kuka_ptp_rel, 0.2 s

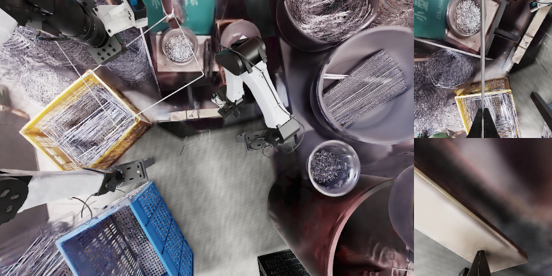R joints 22 166 46 31 0 -12, 195 -232 105, 2 0 -100, 55 -83 1, 0. L joints -29 102 97 -68 0 47, 345 119 592, 26 -14 -95, -94 -26 -22, 4. Camera 59 -12 974, 0 -8 -100, -25 -97 8

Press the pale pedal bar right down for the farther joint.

R: PTP_REL {A1 0.08, A2 1.74, A3 1.44, A4 0.25, A5 0.01, A6 0.08}
L: GRIP(0.0)
